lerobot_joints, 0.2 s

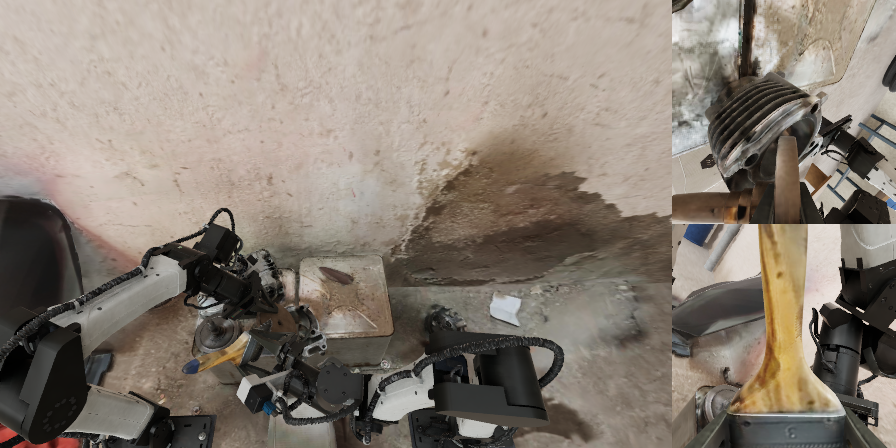R joints 83 98 29 73 21 -43, 113 110 191, 47 88 6, 64 -39 66, 65. L joints -24 86 56 -47 43 -39, 220 89 122, -12 -70 -70, 22 -71 67, 12. Camera -88 -32 815, 62 -3 -78, -3 -100 2
{"right_j1.pos": 83.0, "right_j2.pos": 97.7, "right_j3.pos": 29.1, "right_j4.pos": 72.8, "right_j5.pos": 20.9, "right_j6.pos": -43.2, "right_grip.pos": 69, "left_j1.pos": -23.5, "left_j2.pos": 86.4, "left_j3.pos": 56.3, "left_j4.pos": -46.8, "left_j5.pos": 43.4, "left_j6.pos": -38.6, "left_grip.pos": 13}

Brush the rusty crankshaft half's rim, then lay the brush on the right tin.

{"right_j1.pos": 79.4, "right_j2.pos": 98.9, "right_j3.pos": 34.6, "right_j4.pos": 67.6, "right_j5.pos": 19.5, "right_j6.pos": -41.6, "right_grip.pos": 26, "left_j1.pos": -23.5, "left_j2.pos": 86.4, "left_j3.pos": 56.3, "left_j4.pos": -46.8, "left_j5.pos": 43.4, "left_j6.pos": -38.5, "left_grip.pos": 0}
